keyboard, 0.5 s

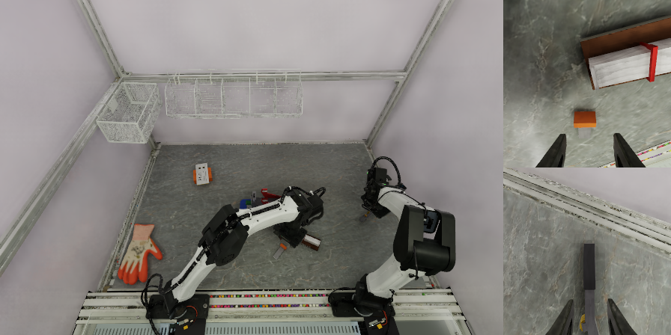R 507 826 454, 50 84 22, 41 0 -91, 33. L 124 831 318, -3 100 -9, 77 -4 -64, 44. Camera 881, -1 78 63, 100 1 0

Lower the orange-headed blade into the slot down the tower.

R> f1 s1 x1 L> f1 z2
